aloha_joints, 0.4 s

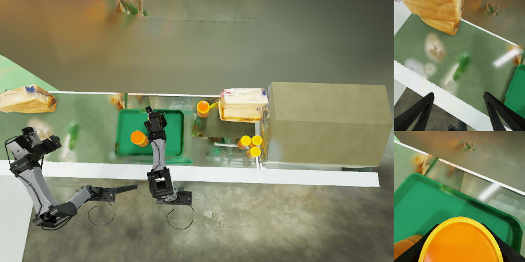R joints 14 103 70 -16 -9 -12, 453 -89 102, 59 31 -75, 47 -88 0, 71. L joints 35 73 77 -60 4 4, 265 408 240, 49 28 -83, 50 -87 0, 92. Camera 138 -340 1262, 22 0 -98, 5 -100 1
[0.614, 1.269, 1.344, -1.044, 0.064, 0.076, 1.00, 0.238, 1.793, 1.215, -0.275, -0.156, -0.208, 0.77]

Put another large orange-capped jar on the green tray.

[0.614, 1.269, 1.344, -1.044, 0.064, 0.076, 1.00, 0.236, 1.814, 1.187, -0.188, -0.187, -0.209, 0.48]
